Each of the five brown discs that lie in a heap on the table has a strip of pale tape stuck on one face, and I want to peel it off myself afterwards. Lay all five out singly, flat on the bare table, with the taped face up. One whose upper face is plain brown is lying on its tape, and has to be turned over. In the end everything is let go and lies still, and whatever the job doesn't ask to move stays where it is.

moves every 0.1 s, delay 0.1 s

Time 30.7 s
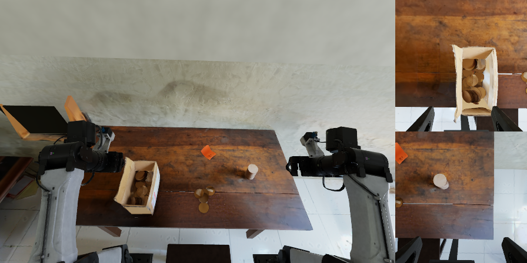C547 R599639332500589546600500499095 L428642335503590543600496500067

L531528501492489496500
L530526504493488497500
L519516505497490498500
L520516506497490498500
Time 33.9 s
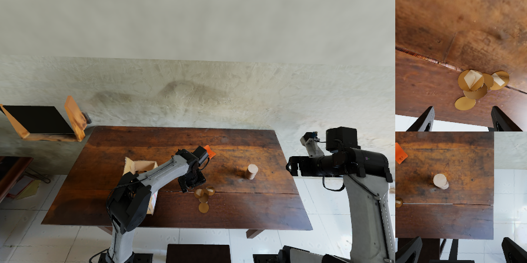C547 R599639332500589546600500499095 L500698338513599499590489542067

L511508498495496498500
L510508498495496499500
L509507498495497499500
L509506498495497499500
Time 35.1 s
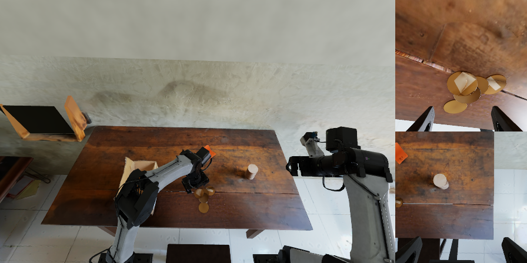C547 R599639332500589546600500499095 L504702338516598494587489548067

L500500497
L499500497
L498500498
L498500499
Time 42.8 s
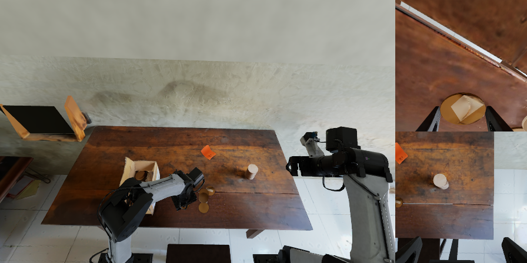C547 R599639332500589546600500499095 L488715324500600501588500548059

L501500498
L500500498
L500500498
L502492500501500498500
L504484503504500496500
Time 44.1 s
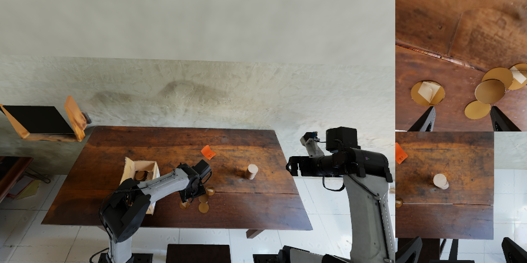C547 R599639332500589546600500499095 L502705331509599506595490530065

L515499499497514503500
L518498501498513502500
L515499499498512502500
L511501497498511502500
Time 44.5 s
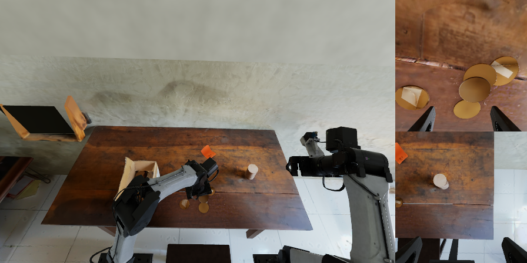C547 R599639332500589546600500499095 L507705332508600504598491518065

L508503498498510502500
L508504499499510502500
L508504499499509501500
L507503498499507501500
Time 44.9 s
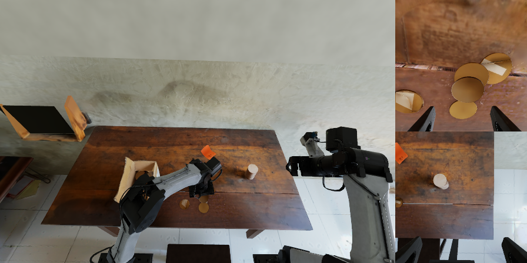C547 R599639332500589546600500499095 L510706333507600502599493509065

L505503498499507501500
L504504498499507501500
L503505498499506501500
L503505498499504500500
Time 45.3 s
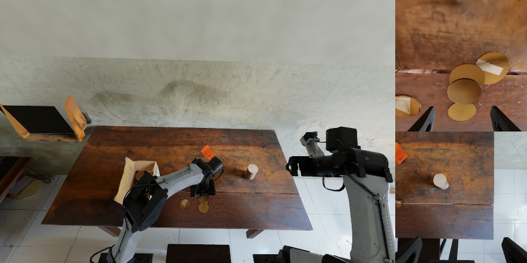C547 R599639332500589546600500499095 L510706333507600501600493504065

L503503498
L503501498
L502501498
L502501499
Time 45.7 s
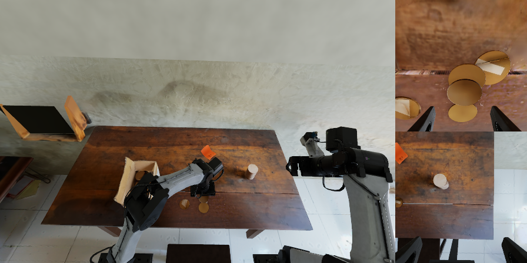C547 R599639332500589546600500499095 L511707332507600500600493502065

L502501499
L502501499
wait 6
L500505500
L500510500
L500514500
L499515499
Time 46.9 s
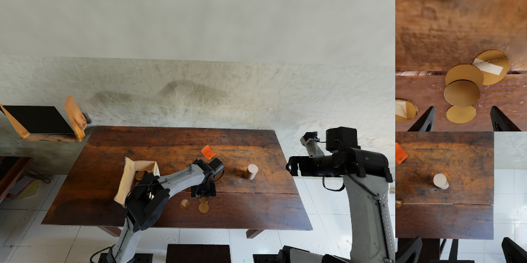C547 R599639332500589546600500499095 L512709332507600500600493501065

L499514498
L499512498
L500511498
L499510498
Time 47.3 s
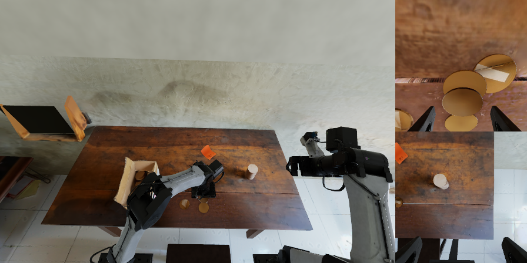C547 R599639332500589546600500499095 L512712332507600500600493501065

L499510498
L498510498
L498508498
L498506497
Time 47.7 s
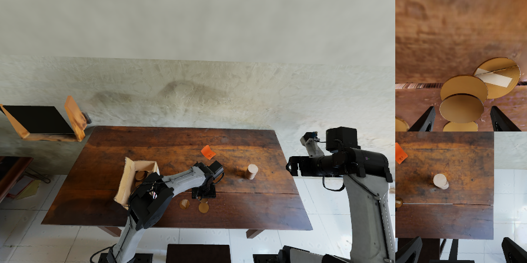C547 R599639332500589546600500499095 L512714332507600500600493501065

L498504497
L497504497
L497504497
L497504497
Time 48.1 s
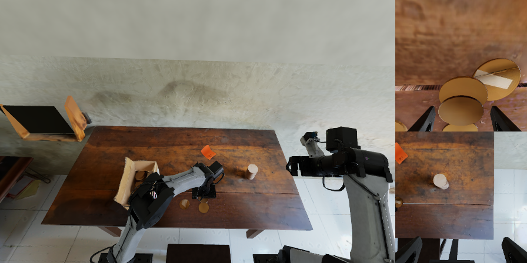C547 R599639332500589546600500499095 L512715332507600500600493501065

L497503498
L497503498
L497503498
R497501500501498502487 L497502498500500501477
R495501500502496503487 L497502498500500501477
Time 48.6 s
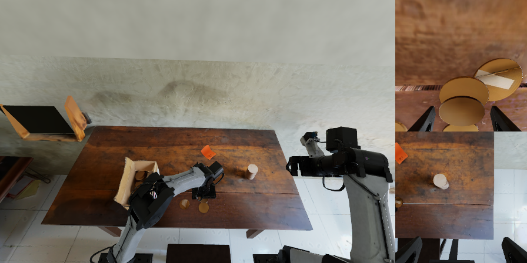C547 R599639332500589546600500499092 L512715332506600500600494501060

R487503501504491507493 L500501499500500500487
R480504502507487510500 L502500499500500499495
R472504502509485513500 L503493500501500498495
R465504504510483514500 L505485502502500496495
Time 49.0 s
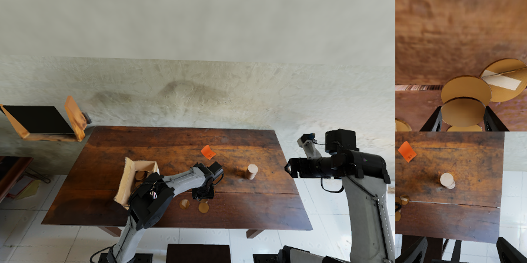C547 R594642332489588547599508507083 L511715332505600500600495501048

R460503505511482514500 L507478503503499493505
R457503506512482514500 L508470504504499490500
R455503507512481515500 L509466504503498483500
R454502507513481515500 L509463506501497477500
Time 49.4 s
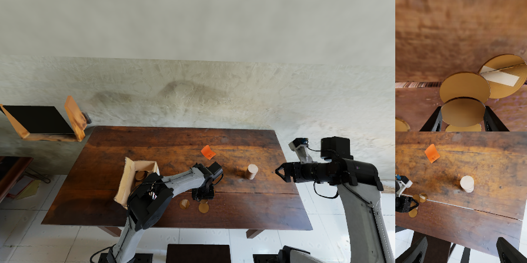C547 R585645332473583550596519520083 L511714331508600500600492501048

R455501507513481515500 L510461507499496472500
R455501507513482515500 L511460512498495470500
R456499507513482516500 L512456512498495468500
R456499506513482516500 L515451510498496467500
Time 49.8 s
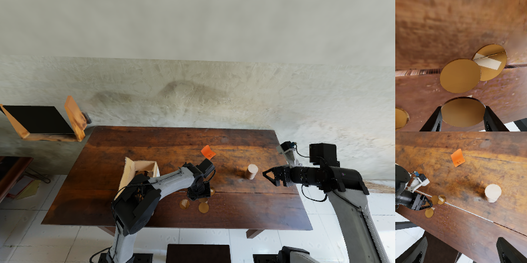C547 R573649333454574550588530537083 L511708331528596497596472507048

R456498506513482516500 L516444508497496466500
R455498505513482517500 L516438509497496465500
R456497505513483517500 L515435509497496465500
R456497505513483517500 L514434508497497465500
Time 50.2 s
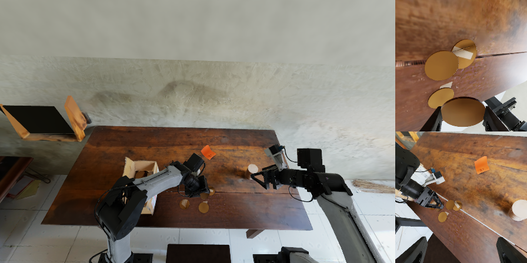C547 R559653334435561545574539555083 L513697332557582494582445515048

R456495504513483517500 L513433507497497466500
R457494504513483517500 L512432506497497466500
R458494504513483518500 L511432505497497465500
R458496505512483518500 L510432505497497465500
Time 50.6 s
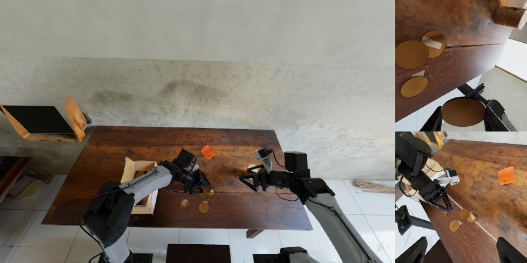C547 R547655334420547539558543569083 L515685332577563493563426524048

R458498505512483518500 L509435506497497465500
R458497504512483517500 L509436507498497465500
R461495503513483517500 L507438507499497464500
R463492503513483517500 L506439507500497464500
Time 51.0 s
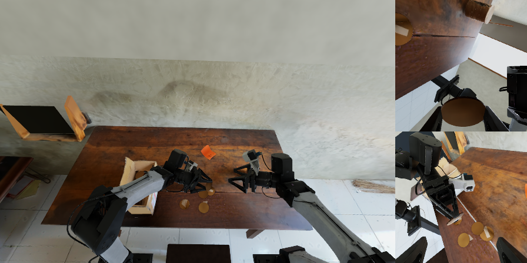C547 R535659335409532528540545579083 L517677332592539494539415536048

R468492502513483518500 L505440508502497465500
R472491500513482518500 L504439508504498467500
R475489498513483517500 L503445508506499472500
R477487496514483516500 L501455508507499479500
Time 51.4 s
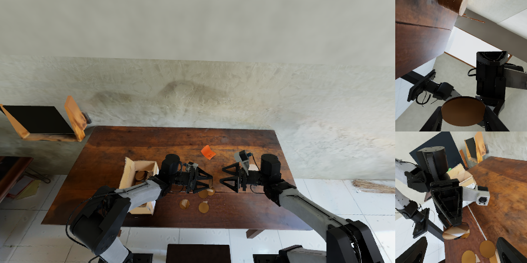C547 R526662336403516516522545587083 L518668333599514497514410542048

R483485495512487512500 L499464506507499485500
R486486494510489510500 L498470505507500489500
R488487494508492508500 L497476504507500492500
R487492494506493506500 L497482504506500495500
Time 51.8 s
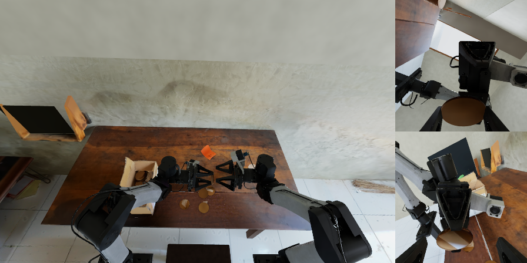C547 R521659336400504507508538592083 L519663334600505498505409541048

R489496495504494504500 L497484504505500496500
R490497495502496503500 L497487503505499497500
R491498497502497502500 L499488502504500497500
R491498498501497502500 L500490501503500498500
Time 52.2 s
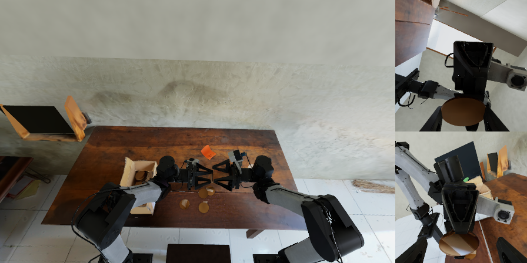C547 R519658335400501503503536593083 L518661334600502498503408538048

R492499499 L500492501
R493499500 L500494501
R494497501 L500494501
R496497501 L500495501
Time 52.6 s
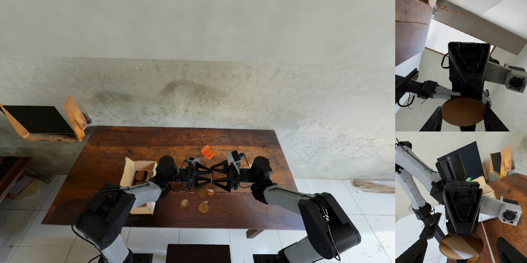C547 R517658334400500501501536593083 L518661335600502498502407538048

R497498502 L500496501
R497498502 L500497500
R497498502
R497498501
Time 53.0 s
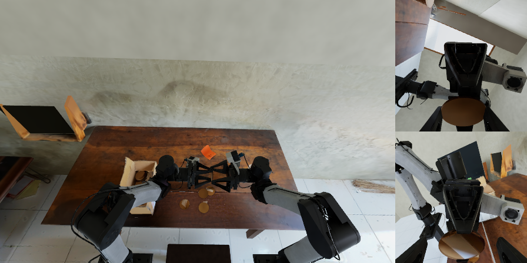C547 R517659335400500501501537593083 L518660335600501498502407537048

R498497501
R499498501
hold
hold
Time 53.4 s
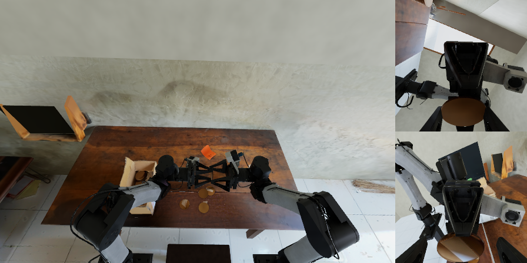C547 R516658335400500500500536593083 L518659335600501498501407536048

hold
hold
R500501500500501499460
R500501500500501499460
R500501500500501499479
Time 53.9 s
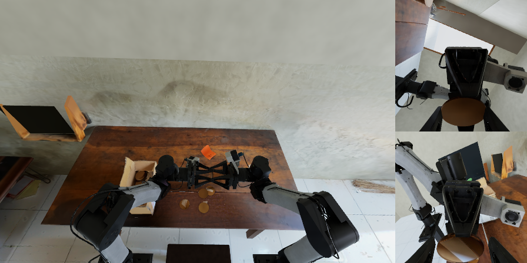C547 R516658335400500500500536593048 L518660335600501499502407537048

R501501501500501500494
R501500501500501500494
R501500500500501500494
R501500500500501500504
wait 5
L500500500500500500519
L500500500500500500519
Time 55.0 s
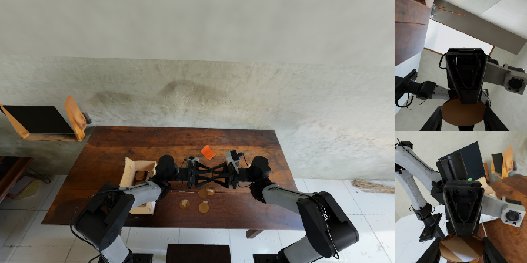C547 R516658335400500501501536593048 L518660335600501499502407537054

L500500500500500500512
R500500497
R500500497
R500500497
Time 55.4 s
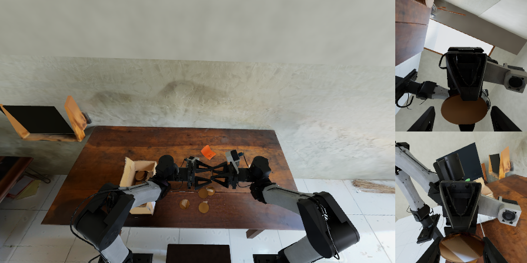C547 R516658335400500502502536593048 L518660335600501499502407537066

R504500497 L498500500
R507500497 L496500500
R513500497500499495500 L494501500503503504500
R517501498500499490500 L492502500506504508500
R519504497499500484500 L492505501509507514500
R516509497497500481500 L493508500512509518500
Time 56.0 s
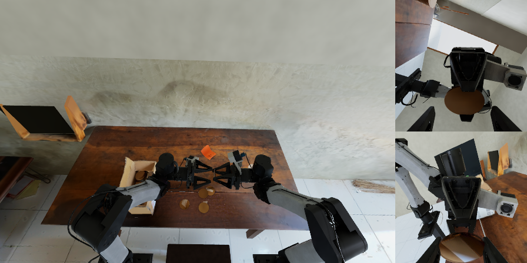C547 R520657335400507504506534594048 L517659335600507496508406532066

R516521494494500477500 L494519498512511521500
R518531492491501475500 L493531494510512524500
R522538490491502474500 L492542491508512525500
R525538487492502474500 L491549491507512526500
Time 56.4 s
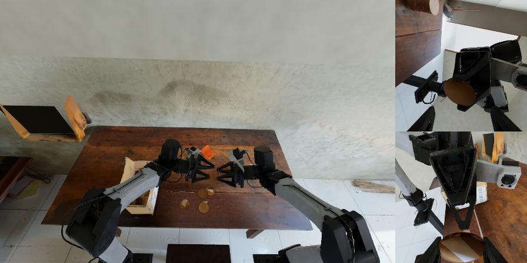C547 R525661335404528505514533593048 L517657337596525489526404512066

R529540486493502474500 L491558492506511528500
R532538486494502474500 L491560492507511528500
R534537487495502475500 L492557491508511527500
R535536487496501476500 L492554491509512526500
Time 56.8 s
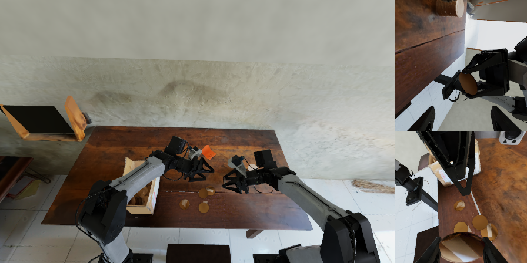C547 R533673331414552506526533591048 L516669338587547485548412499066

R526525490497500483500 L492543492506509520500
R526525490497500483500 L492541494506509520500
R528528489496501482500 L492542495507509521500
R523523490496501485500 L494535496505508518500
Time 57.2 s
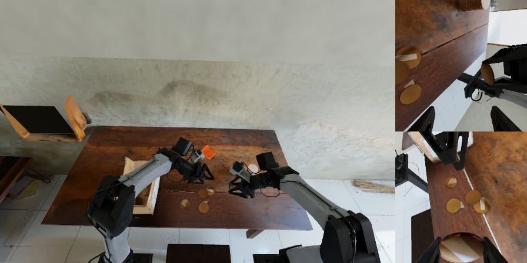C547 R540680329424565506532529590048 L515678337577561483560421487066

R526527488496501483500 L494539496506508519500
R528530487495501482500 L492541497507509521500
R523524488496501485500 L493535498505507517500
R525526488495502484500 L493536497506508519500
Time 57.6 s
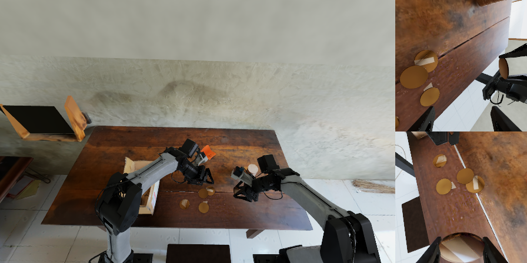C547 R547688328436577507537523590048 L515685337565574484570433475066

R526527488495502482500 L491537497507508521500
R528529488495503479500 L492538498510510524500
R528528488495503477500 L491540498510511526500
R526525489494503476500 L489537498511511527500
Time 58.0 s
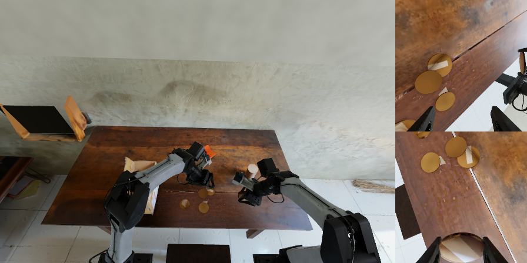C547 R556697325454589507544516588048 L516693337549586488577451460066

R523522490494504476500 L487534499510510526500
R516517491494503482500 L486527498507507521500
R515517490493504482500 L486525499507507522500
R515518489492505482500 L485524499507507522500
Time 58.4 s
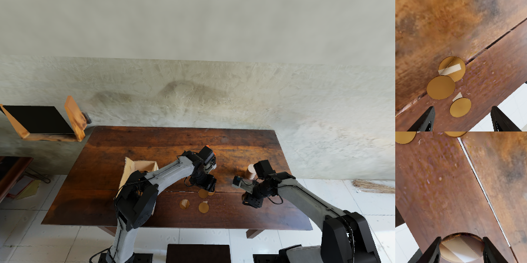C547 R560700325470595508547507588048 L516698337534594494580468449066

R512516488492505484500 L488522498506506520500
R511515489492505486500 L487522496504506519500
R510514491493505487500 L486521496504505518500
R509515491493504487500 L487521498504505517500
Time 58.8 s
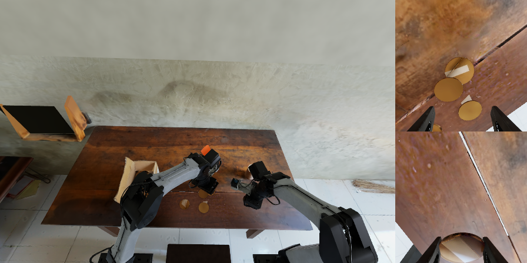C547 R563704324486599507550501587048 L515701338520598501579485441066

R507513491493504489500 L487520497502503515500
R505511492494504491500 L488519497502503514500
R505511493494503491500 L488519497501503513500
R503510493494503493500 L489518496500502511500
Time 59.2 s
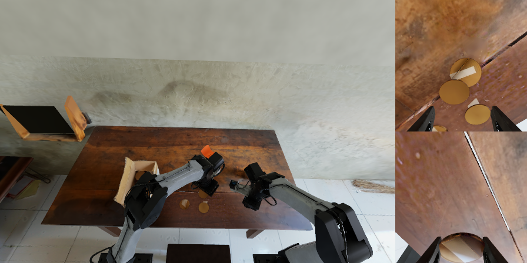C547 R564706323495600506551498586048 L514704338512599506578494437066

R503509494495503495500 L490517496499501510500
R502506495496503497500 L490515496498501508500
R501505495496502498500 L491514496498500508500
R501505495496502499500 L491513495498500507500
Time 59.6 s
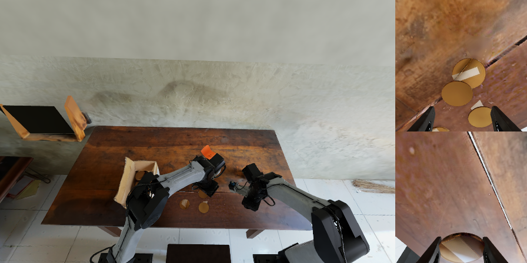C547 R565707323497600505552497585048 L514705338510599507577497437066

R500505495496501499500 L492513495497500507500
R500505495496501499500 L492513495497500507500
R500504495496501499500 L492511495497500506500
R500502496497501499500 L494507496498500504500
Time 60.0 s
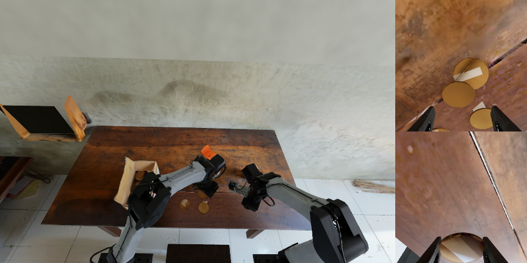C547 R565708323498600503553498585048 L513708338506600505577499437066

R500500497 L496501497
L498500499
hold
hold
